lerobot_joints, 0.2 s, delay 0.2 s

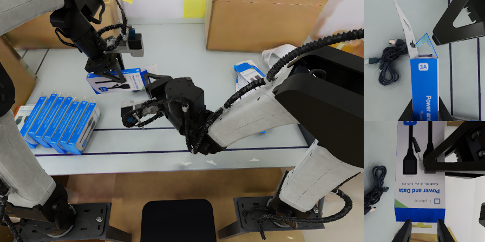R joints 53 99 34 57 21 -91, 319 57 155, 85 52 -13, 8 12 99, 31. L joints -10 107 95 -76 25 80, 342 135 155, -4 -42 -91, -100 0 4, 22. Camera -75 -8 554, 55 -4 -83, -4 -100 2
{"right_j1.pos": 52.9, "right_j2.pos": 98.9, "right_j3.pos": 34.4, "right_j4.pos": 56.5, "right_j5.pos": 21.3, "right_j6.pos": -90.6, "right_grip.pos": 33, "left_j1.pos": -9.6, "left_j2.pos": 107.1, "left_j3.pos": 95.1, "left_j4.pos": -75.8, "left_j5.pos": 24.9, "left_j6.pos": 79.6, "left_grip.pos": 23}

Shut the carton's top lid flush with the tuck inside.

{"right_j1.pos": 46.9, "right_j2.pos": 95.4, "right_j3.pos": 31.0, "right_j4.pos": 54.9, "right_j5.pos": 1.4, "right_j6.pos": -90.7, "right_grip.pos": 31, "left_j1.pos": -9.6, "left_j2.pos": 107.1, "left_j3.pos": 95.1, "left_j4.pos": -75.8, "left_j5.pos": 24.9, "left_j6.pos": 79.6, "left_grip.pos": 21}
